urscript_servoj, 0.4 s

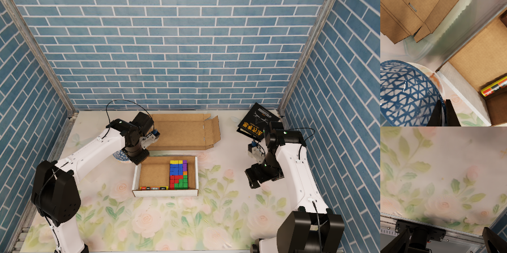R joints -5 81 76 -85 0 -25, 230 -326 169, -1 0 -100, 34 -94 0, 88. L joints -29 108 93 -65 -13 17, 364 146 126, 26 11 -96, -67 -70 -26, 6. Camera -119 -62 895, 64 -1 -77, -1 -100 0
servoj([-0.0908, 1.4220, 1.3320, -1.4805, 0.0055, -0.4397]) # right
rq_move(8) # right
servoj([-0.5109, 1.8799, 1.6240, -1.1339, -0.2277, 0.2923]) # left
rq_move(237) # left

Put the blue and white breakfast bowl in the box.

rq_move(11) # right
servoj([-0.8475, 1.8581, 1.7327, -1.2697, -0.3253, -0.0259]) # left
rq_move(255) # left
